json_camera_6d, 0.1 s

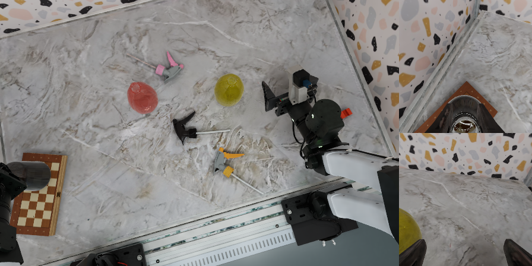R 223 -149 705, -34 -84 42, 93 -37 0, 92. L -467 89 590, -50 -47 73, 76 -64 11, 29. Camera 764, 0 -18 -98
{"right": {"position": [0.223, -0.149, 0.705], "rotation": [-0.159, -0.394, -0.905, 0.928, -0.372, -0.001], "gripper": 0.092}, "left": {"position": [-0.467, 0.089, 0.590], "rotation": [-0.418, -0.605, -0.678, 0.757, -0.644, 0.108], "gripper": 0.029}}

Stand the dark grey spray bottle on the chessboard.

{"right": {"position": [0.223, -0.149, 0.705], "rotation": [-0.159, -0.394, -0.905, 0.928, -0.372, -0.001], "gripper": 0.092}, "left": {"position": [-0.469, 0.090, 0.592], "rotation": [-0.426, -0.601, -0.676, 0.749, -0.654, 0.110], "gripper": 0.021}}
